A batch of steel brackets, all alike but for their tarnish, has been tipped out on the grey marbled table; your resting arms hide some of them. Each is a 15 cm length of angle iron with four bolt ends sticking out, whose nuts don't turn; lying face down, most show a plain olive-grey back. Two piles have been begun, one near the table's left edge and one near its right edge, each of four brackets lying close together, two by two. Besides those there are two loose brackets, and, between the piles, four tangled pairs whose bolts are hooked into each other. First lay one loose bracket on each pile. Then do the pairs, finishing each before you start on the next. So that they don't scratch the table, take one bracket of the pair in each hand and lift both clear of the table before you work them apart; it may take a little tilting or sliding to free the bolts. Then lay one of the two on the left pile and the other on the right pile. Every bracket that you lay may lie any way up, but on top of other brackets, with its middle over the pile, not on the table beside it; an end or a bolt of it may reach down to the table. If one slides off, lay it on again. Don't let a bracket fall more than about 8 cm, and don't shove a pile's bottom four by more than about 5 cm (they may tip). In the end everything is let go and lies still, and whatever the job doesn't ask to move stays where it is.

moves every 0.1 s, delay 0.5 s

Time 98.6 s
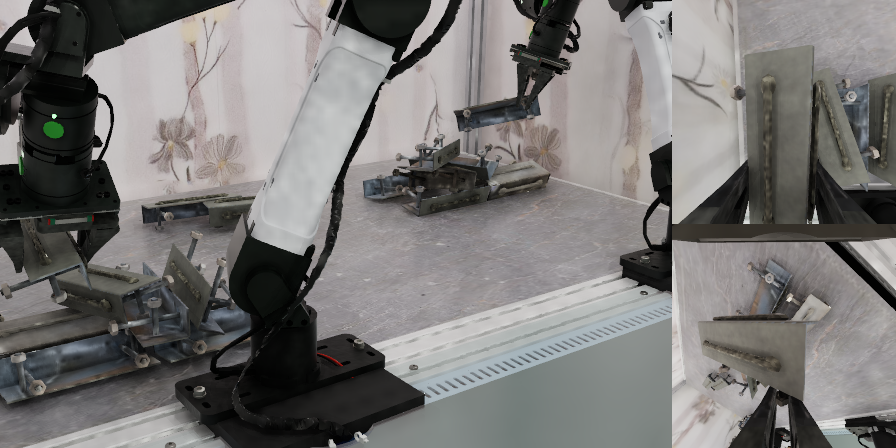C517 R578559615470596499589527465012 L430566440473589536587506549056

R499527483489500502490 L499521500
R500527482489500501490 L501519500
R500524481488500501490 L501515500
R500523481488500501490 L501514500
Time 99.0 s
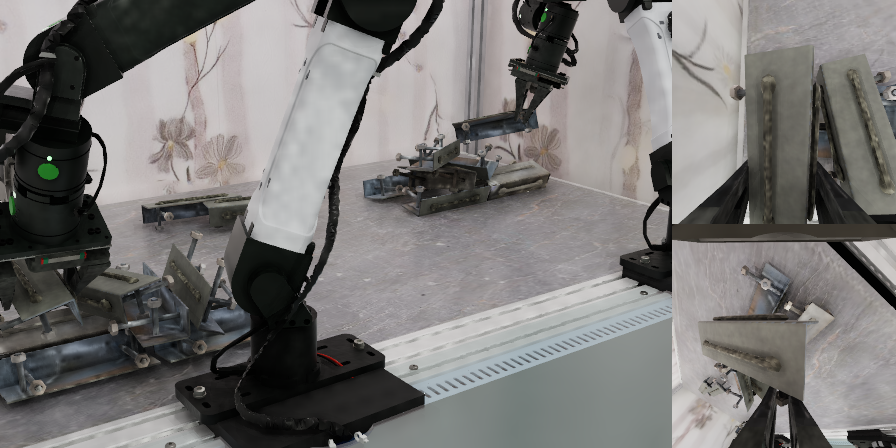C517 R578565616470595500589528465012 L427573437470589535583506556056

R500524481488500501490 L501515500
R500525480488500501490 L503517501
R500525479488500501490 L503516501
R500524479488500501490 L503513501
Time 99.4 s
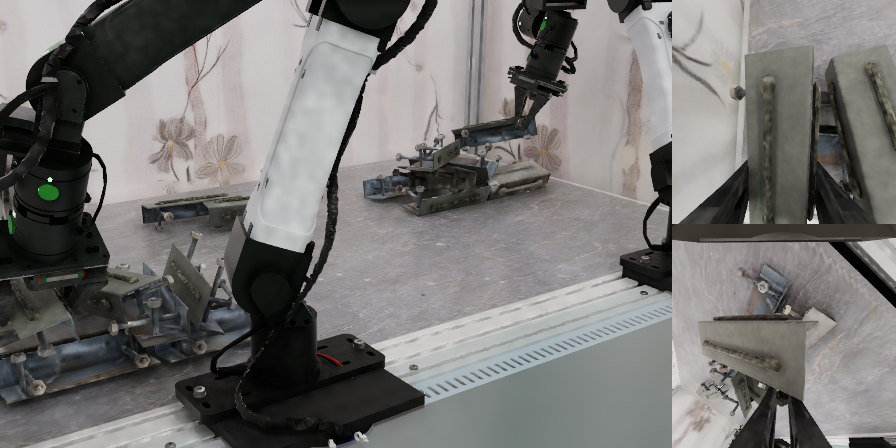C517 R578568617470595501589529466012 L426577436469588535582507557056

R500521479488500501490 L503511501
R500519479488500501490 L503510501
R500518479488500501490 L504510501502499498490
R500518478488500501490 L505509501502499498490
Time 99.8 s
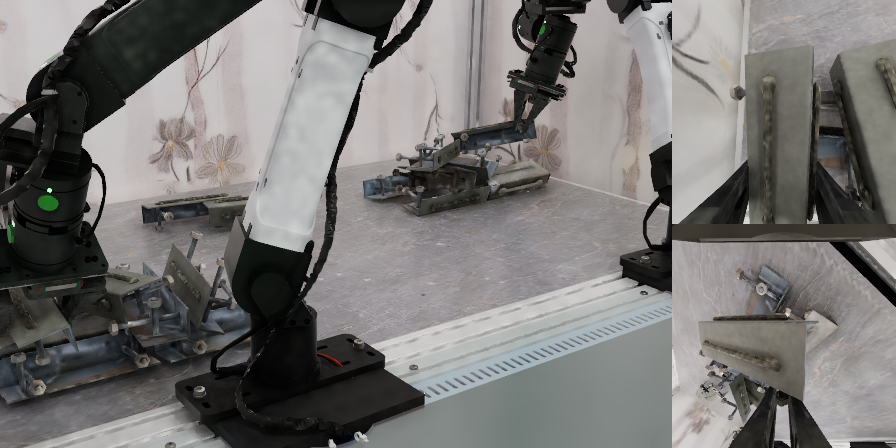C517 R578569617470595501589529466012 L426579436468588535582507557056

R501519478487500501490 L505509501502499498490
R501516480489500501490 L505508501502500497490
R501510485491500501490 L502504501
R501503490495500501490
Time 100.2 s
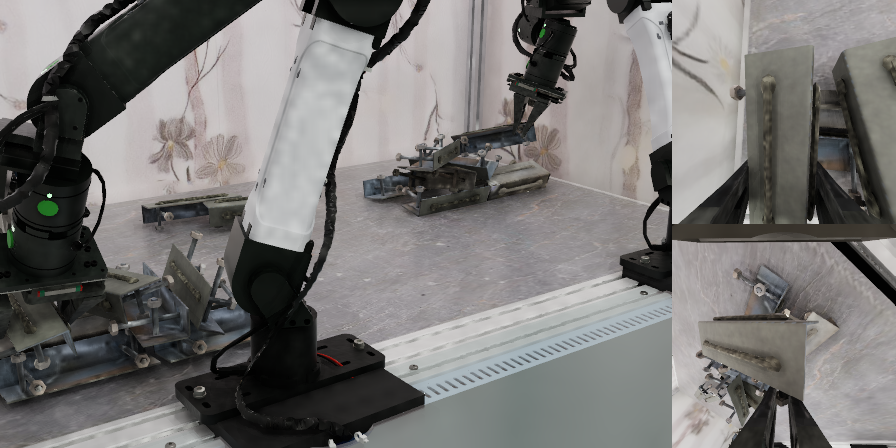C517 R578570617470595502589529466012 L425580436468588534582508557056

R501499495
R501498498
hold
hold
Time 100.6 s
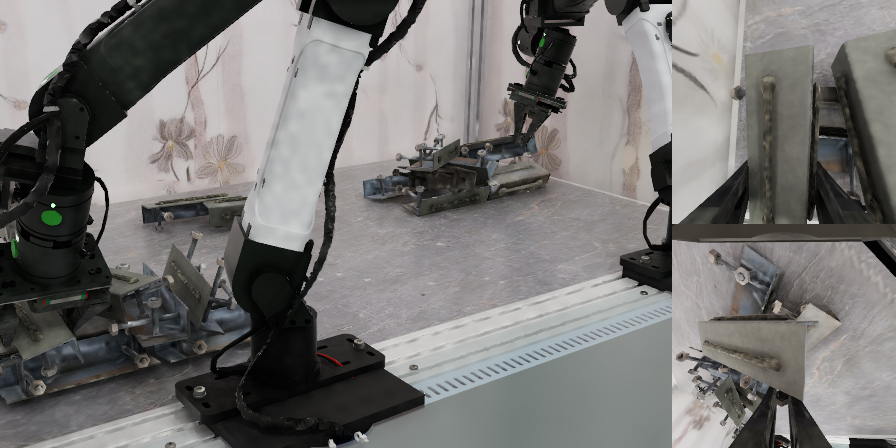C517 R578575614469595494589527464012 L427582436470588536582505558056

R500499500500500499534 L501500500499500500517
R500500500500500499534 L501500500499500500517
R502497500500500499525 L503497498499500500515
R504493501 L506494496
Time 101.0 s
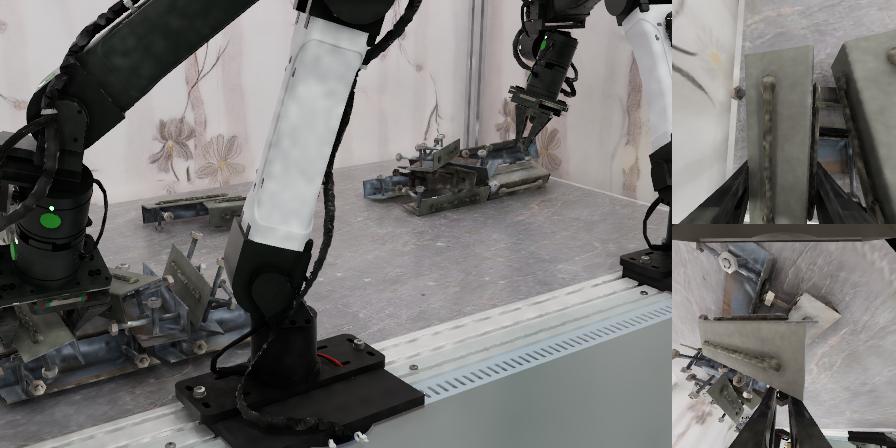C517 R578575612469595491589526463012 L427582436470588536582504558056

R508484502 L511483491
R512475503 L515472487498500497500
R514468502 L516459485498500497500
R515466499499501497500 L520453488499502495500
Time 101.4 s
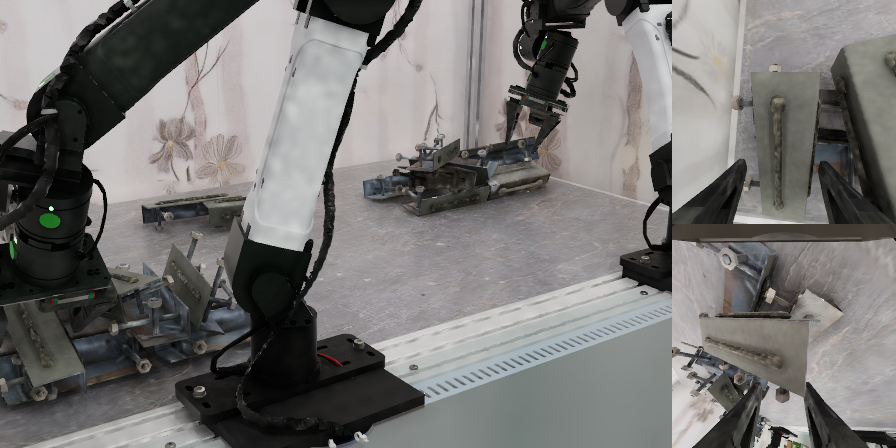C517 R577575612467594491589527463045 L426582437469587537582505558072

R513472496498500496500 L522462494500502493500
R511478494497500496500 L524473498500502492500
R509489493496500496500 L523490502500502491500
R508497493496500496500 L519498502500502492500
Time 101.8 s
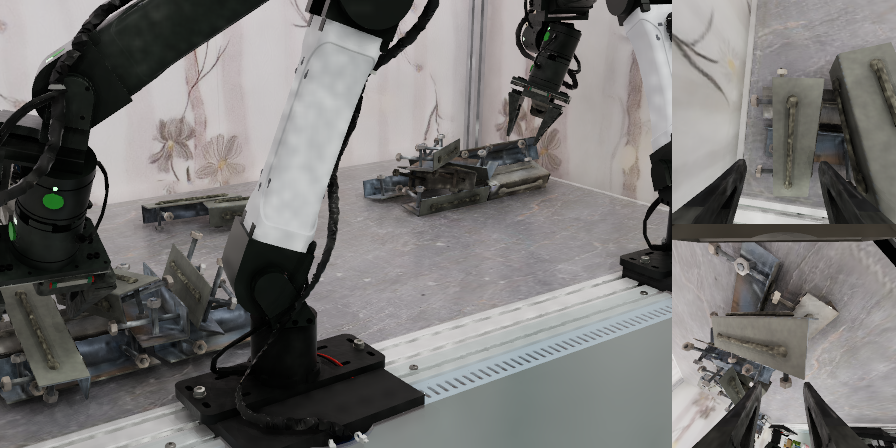C517 R579570613466594492589529463045 L426575434465587536580508559072

R506503495497500496500 L514501501500501494500
R505504497497500497500 L510501499499501495500
R505504498498500497500 L507501499499500496500
R505504498498501497500 L507501499499500496500
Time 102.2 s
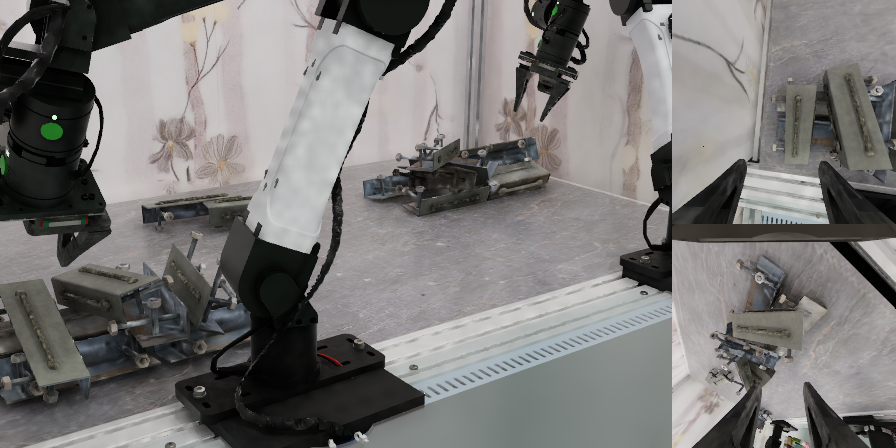C517 R581560615466594494588530464045 L428561431464586536580509559072

R504504500499501497500 L505501498498500497500
R504504500499501497500 L504502498498500497500
R504503501 L502502497
R502503501 L502502497
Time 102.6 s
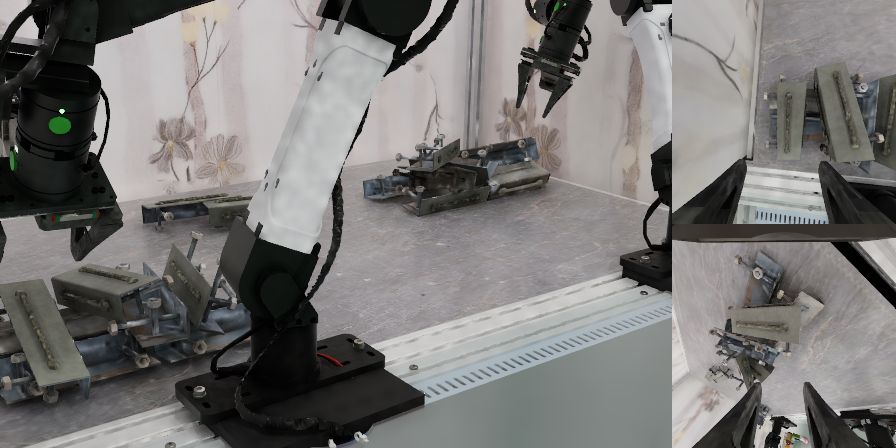C517 R582559613466594492589529464045 L430561431467587537581506558072

R501503501 L501502498
L500502498
hold
hold
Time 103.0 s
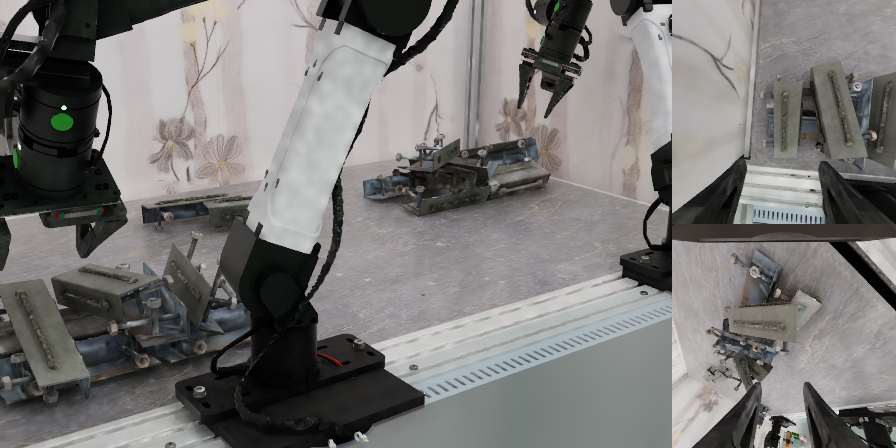C517 R582560613468594492589527463045 L432561432469587537582504558072

hold
hold
hold
R496494500502497500512 L500492500
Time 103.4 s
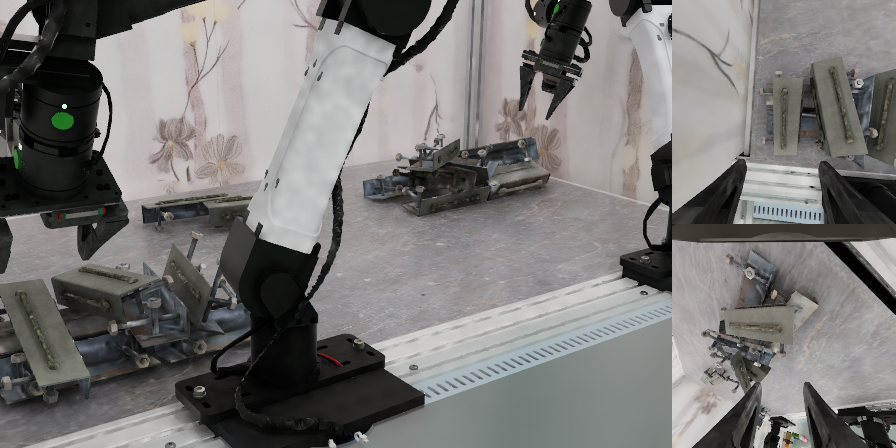C517 R583560613469595491589526463045 L432561431470588536582504558072

R491488500503494501512 L501484500
R484485500506489502513 L504471501500500500489
R478484500508484502507 L508463503501501499489
R477489497506483502500 L511467505501501497494
